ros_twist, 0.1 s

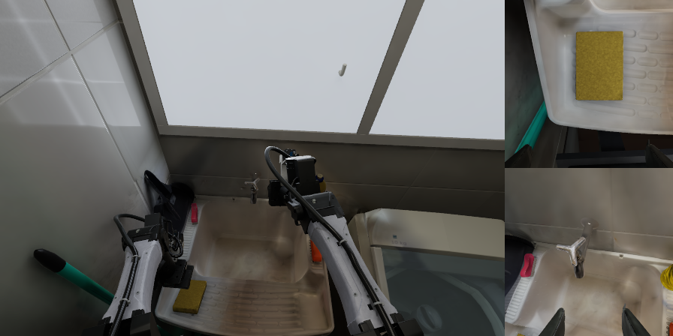R 402 -57 555, 72 27 -63, 21 -96 -18, 42. L 187 235 365, -1 -3 -100, -3 -100 3, 87. Camera -75 -8 1119, 70 4 -71, 6 -100 1

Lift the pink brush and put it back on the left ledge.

finished: true
